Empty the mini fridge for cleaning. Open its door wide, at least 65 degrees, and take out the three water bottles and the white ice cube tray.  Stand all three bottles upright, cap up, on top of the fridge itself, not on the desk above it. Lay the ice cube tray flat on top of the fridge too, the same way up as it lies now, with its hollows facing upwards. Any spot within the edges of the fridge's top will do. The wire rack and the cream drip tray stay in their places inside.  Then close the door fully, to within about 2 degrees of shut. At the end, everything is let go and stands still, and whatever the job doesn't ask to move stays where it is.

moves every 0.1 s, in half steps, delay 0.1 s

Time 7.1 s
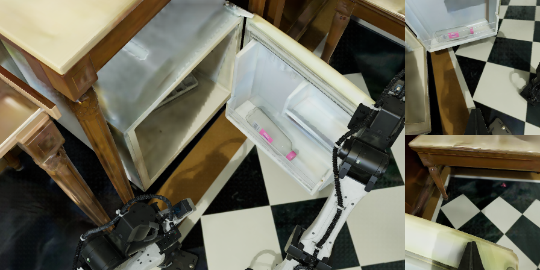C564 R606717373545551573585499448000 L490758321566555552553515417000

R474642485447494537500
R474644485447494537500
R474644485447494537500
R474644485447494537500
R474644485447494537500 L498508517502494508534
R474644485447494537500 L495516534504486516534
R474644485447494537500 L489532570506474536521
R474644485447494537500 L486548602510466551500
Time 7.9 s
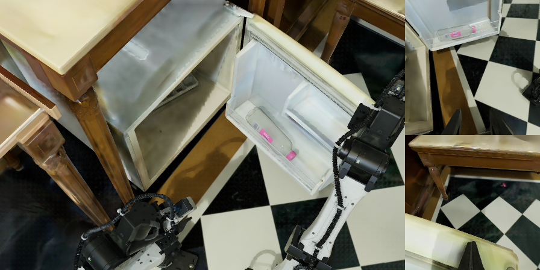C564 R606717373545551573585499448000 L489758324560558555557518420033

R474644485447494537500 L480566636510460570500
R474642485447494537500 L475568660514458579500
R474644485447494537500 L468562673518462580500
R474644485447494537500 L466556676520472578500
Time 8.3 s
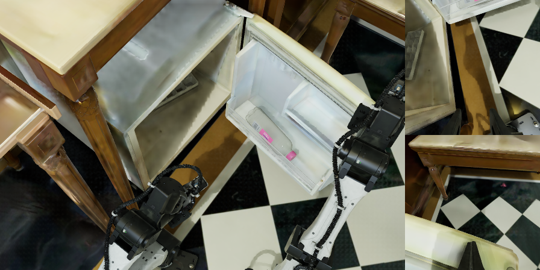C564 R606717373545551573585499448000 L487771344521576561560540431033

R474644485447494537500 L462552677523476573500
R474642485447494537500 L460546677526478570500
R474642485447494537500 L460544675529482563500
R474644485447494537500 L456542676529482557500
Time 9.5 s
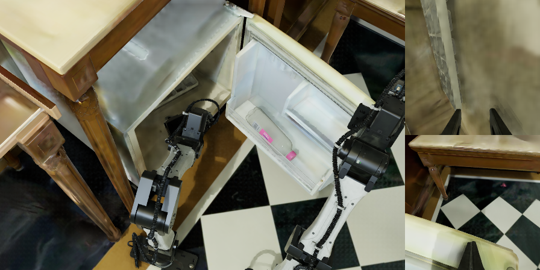C564 R606717373545551573585499448000 L472806414453553570526584453033

R474642485447494537500 L491472551527496508500
R474644485447494537500 L495472534520498506500
R475646487447494537500 L496472519515498503500
R474644485447494537500 L495476515513496503500
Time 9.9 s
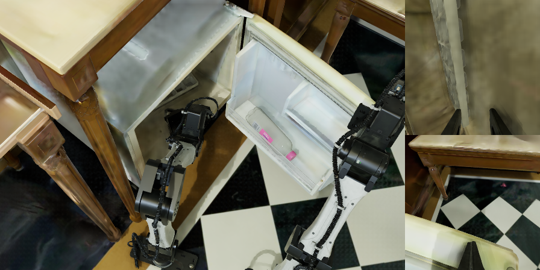C564 R606717373545551573585499448000 L472805419452547574524588459033

R474644485447494537500 L494480512511496502500
R474644485447494537500 L496482509509496502500
R474644485447494537500 L495486507506496501500
R474642485447494537500 L497490507504496501500
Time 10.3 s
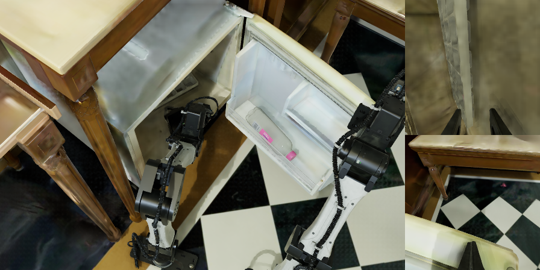C564 R606717373545551573585499448000 L472803420452545575523590462033

R474642485447494537500 L499492504
R474644485447494537500 L499494504
R475646487447494537500
R474644485447494537500
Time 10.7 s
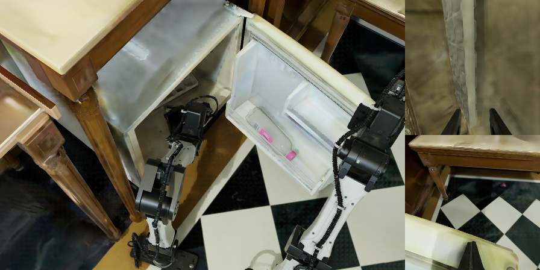C564 R606717373545551573585499448000 L471802420450543575523590463033

R474642485447494537500
R474644485447494537500
R474644485447494537500
R474644485447494537500 L496514511500500500493
R474642485447494537500 L491524525500500500493
R474642485447494537500 L486530536
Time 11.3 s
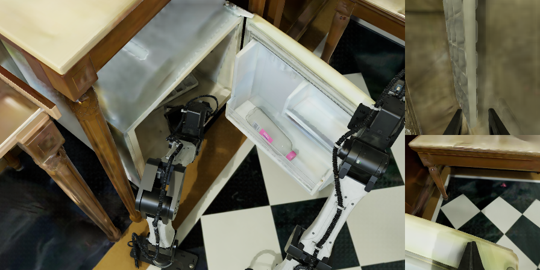C564 R606717373545551573585499448000 L471804422450543575523590464027

R474642485447494537500 L483526541
R475646487447494537500 L487512540
R475646487447494537500 L490508537502506498500
R474644485447494537500 L493510530498508498500
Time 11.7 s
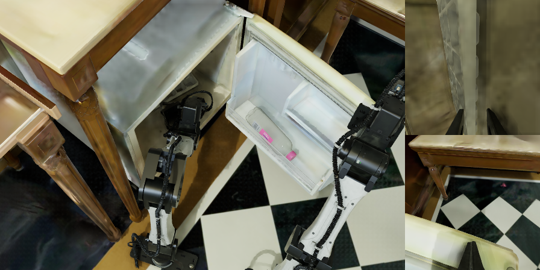C564 R606717373545551573585499448000 L466806427447542574524591466026

R474644485447494537500 L494510528497510497500
R474644485447494537500 L500510518497510497500
R474642485447494537500 L505510511496508499500
R474642485447494537500 L510510506496508499500
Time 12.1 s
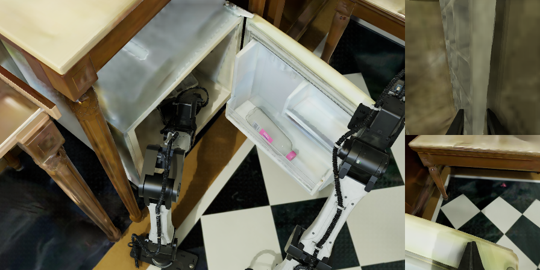C564 R606717373545551573585499448000 L464806430447542574524591466026

R474644485447494537500 L512510506496508499500
R475646487447494537500 L511512504496508499494
R474644485447494537500 L511512504498508498494
R474644485447494537500 L509512502498506498493
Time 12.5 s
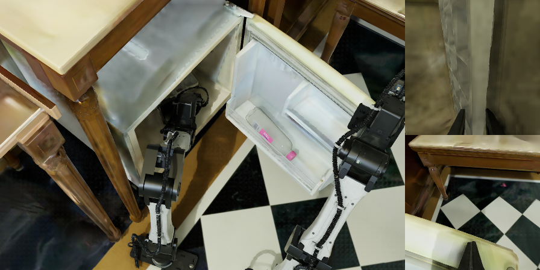C564 R606717373545551573585499448000 L464807431448542574524591465021

R474644485447494537500 L508510500
R474644485447494537500 L504508499498504498481
R474642485447494537500 L504506499500502498483
R474642485447494537500 L503510497498502498487
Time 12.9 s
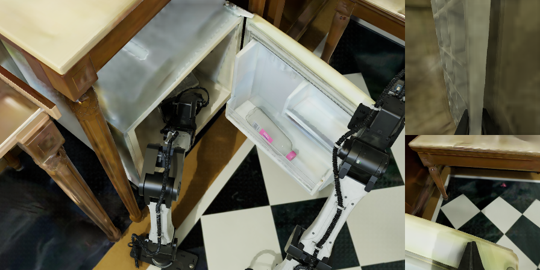C564 R606717373545551573585499448000 L465807432450543575524590465014

R474644485447494537500 L501508496498500500487
R475646487447494537500 L501508496498500500487
R474644485447494537500 L501508496
R474644485447494537500 L501508496
R474642485447494537500 L501508496
R474642485447494537500 L501508496
R474644485447494537500 L501506496
R475646487447494537500 L499506496
R474644485447494537500 L499506496
R474644485447494537500 L499506496
R474644485447494537500 L499506496
R474642485447494537500 L499506496
R474644485447494537500 L499506496
R474644485447494537500 L499506496
R474644485447494537500 L499506496
R474642485447494537500 L499506496
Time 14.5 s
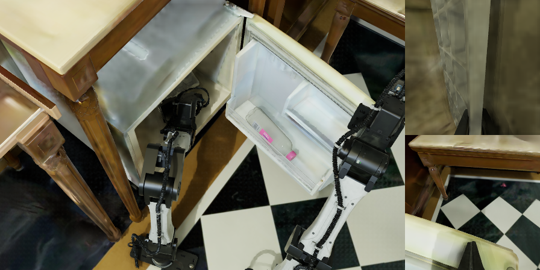C564 R606717373545551573585499448000 L465807432450542576524591465014

R474644485447494537500 L499506496
R474644485447494537500 L499506496
R474644485447494537500 L499506496
R474642485447494537500 L499506496
R474642485447494537500 L499506496
R474644485447494537500 L499506496
R475646487447494537500 L499506496
R474644485447494537500 L499506496
R474642485447494537500 L499506496
R474644485447494537500 L499506496
R474644485447494537500 L501494485
R474644485447494537500 L502480473496500499490
R474644485447494537500 L502466456493500497490
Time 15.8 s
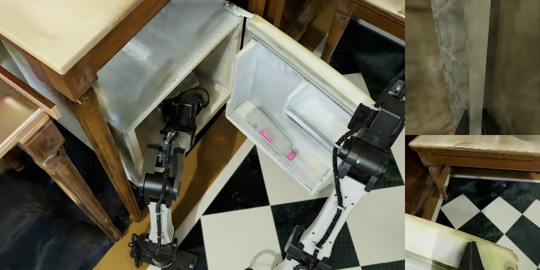C564 R606717373545551573585499448000 L465807431450542576524591465014

R474642485447494537500 L504450444493500497490
R474642485447494537500 L518440424494504493490
R474644485447494537500 L531428413498506490490
R475646487447494537500 L546408395503512477490
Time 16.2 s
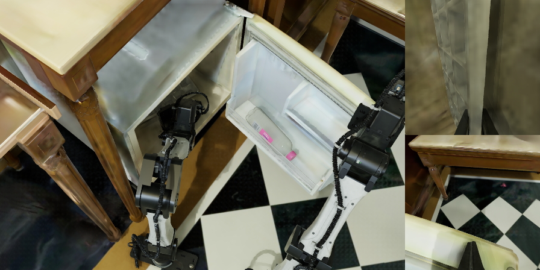C564 R606717373545551573585499448000 L466806419451550572525587457014

R474644485447494537500 L552390388509514465490
R474642485447494537500 L548384397513514458490
R474642485447494537500 L543392410511514457490
R474644485447494537500 L541416427507516459490
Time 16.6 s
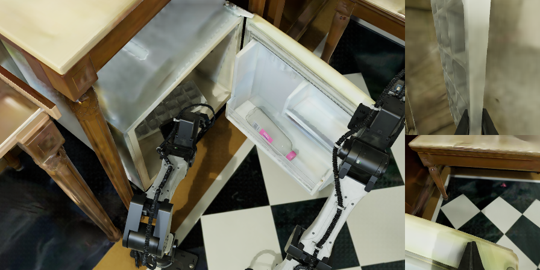C564 R606717373545551573585499448000 L473792401465556575536582456014

R475646487447494537500 L539430436504516464490
R474644485447494537500 L542426443507520466490
R474644485447494537500 L546414449509522467490
R474644485447494537500 L549400452514524470490
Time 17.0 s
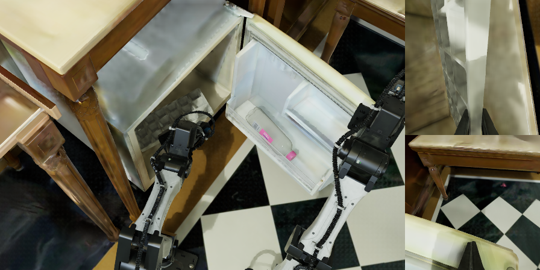C564 R606717373545551573585499448000 L476790390479565573544573448014

R474644485447494537500 L551388454518528471490
R474642485447494537500 L557372454520534473490
R474642485447494537500 L562362449521542475490
R474644485447494537500 L573350444523556484490
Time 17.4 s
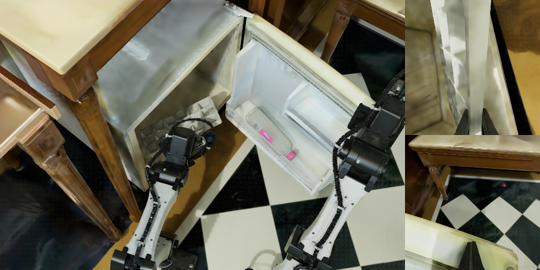C564 R606717373545551573585499448000 L482783382496568574545567441014

R475646487447494537500 L582344436526570496490
R474644485447494537500 L585338433533582509490
R474642485447494537500 L583334434541590519490
R474642485447494537500 L576332438549592528490
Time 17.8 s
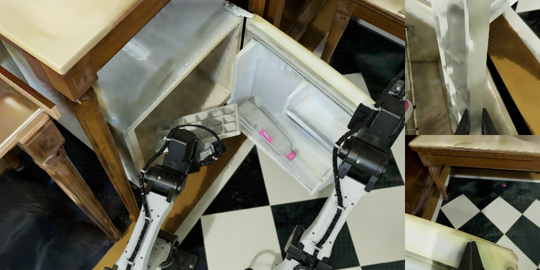C564 R606717373545551573585499448000 L494767374521564574523570432014

R474644485447494537500 L571332441557592532490
R475646487447494537500 L564328447566588536490
R474644485447494537500 L559328452570584539490
R474644485447494537500 L543316466578572544490
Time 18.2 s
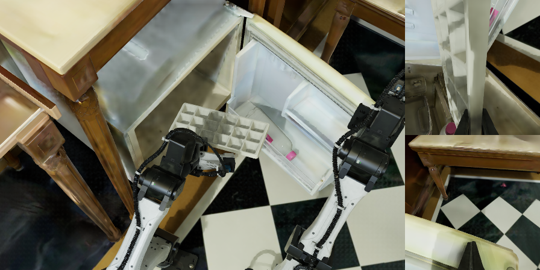C564 R606717373545551573585499448000 L503748368542555572483583447014

R474644485447494537500 L529302475584562545490
R474642485447494537500 L489298505576526536490
R474644485447494537500 L456306531563492527490
R474644485447494537500 L416336554545456508490
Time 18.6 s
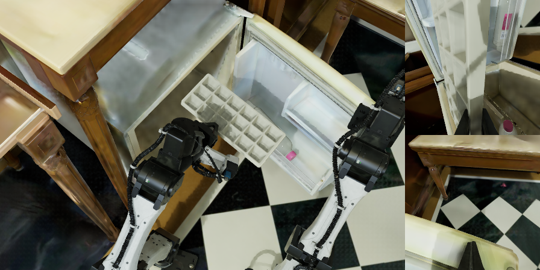C564 R606717373545551573585499448000 L506725370547543577458588477014

R474644485447494537500 L384360569530428495490
R474642485447494537500 L365390576521414483490
R474642485447494537500 L360394569520408473490
R474644485447494537500 L353402564525404466490
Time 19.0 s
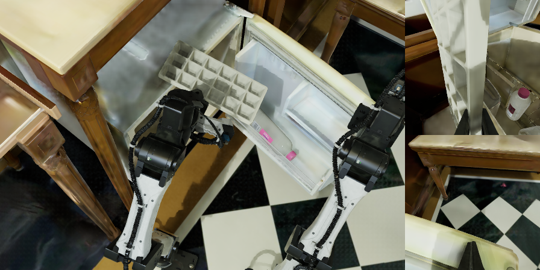C564 R606717373545551573585499448000 L492715387515541590468588465014

R474646485447494537500 L347406566529402465490
R474644485447494537500 L341418567532404470490
R474644485447494537500 L335424566533406474490
R474642485447494537500 L340436555532418480490
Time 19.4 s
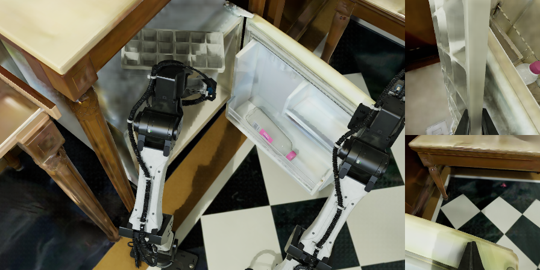C564 R606717373545551573585499448000 L471711402477539589497591460014

R474644485447494537500 L347444547532426487490
R474644485447494537500 L384454522526446490490
R474644485447494537500 L413456507523460493490
R474642485447494537500 L450468489517476494490
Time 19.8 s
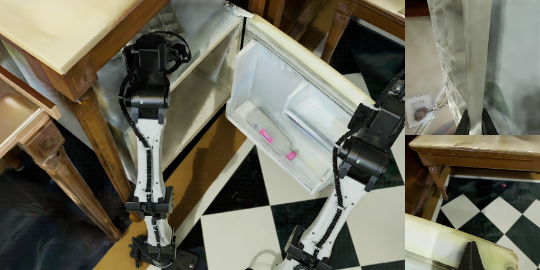C564 R606717373545551573585499448000 L452713413454538580515592464014

R474642485447494537500 L470478476511484493490
R474644485447494537500 L481476471509490496490
R474646485447494537500 L484474473508492498490
R474644485447494537500 L486474474506494501490
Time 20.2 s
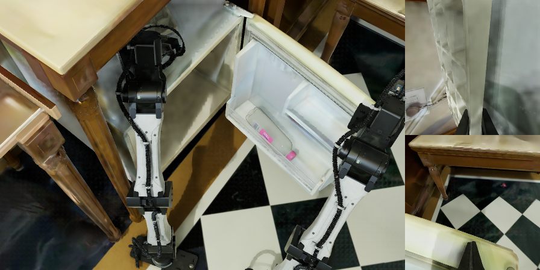C564 R606717373545551573585499448000 L450713414452539578520592466014

R474644485447494537500 L486474473506494501490
R474644485447494537500 L486474473506494501490
R474644485447494537500 L486474473506494501490
R474642485447494537500 L488474476506494501490
R474644485447494537500 L491474477507494503490
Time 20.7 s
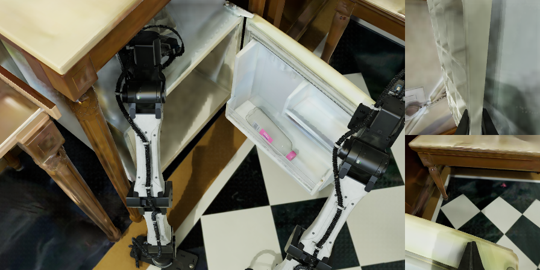C564 R606717373545551573585499448000 L450714413451540578520592466014

R474644485447494537500 L492474481509496502490
R474644485447494537500 L495472489511498502490
R474644485447494537500 L498472492511498502490
R474642485447494537500 L498472492511500502490
